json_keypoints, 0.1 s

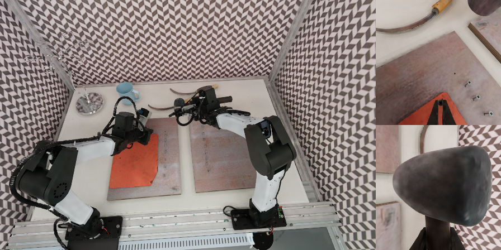R 478 -85 127, 71 39 -59, 61 8 79, 24. L 382 110 70, 57 -48 -67, -54 -83 14, 5. Camera -97 -43 847, 54 -2 -84, -5 -100 -1
{"right": {"points": [393.3, -131.4, 197.8, 464.7, -86.3, 109.7, 491.8, -82.9, 144.5]}, "left": {"points": [314.1, 167.9, 150.0, 375.7, 99.8, 71.8, 389.0, 120.2, 68.3]}}

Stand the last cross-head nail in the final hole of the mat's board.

{"right": {"points": [393.4, -131.4, 198.0, 472.1, -85.4, 119.3, 484.4, -83.9, 135.0]}, "left": {"points": [318.8, 135.8, 132.7, 384.9, 60.2, 66.3, 397.9, 75.3, 65.0]}}
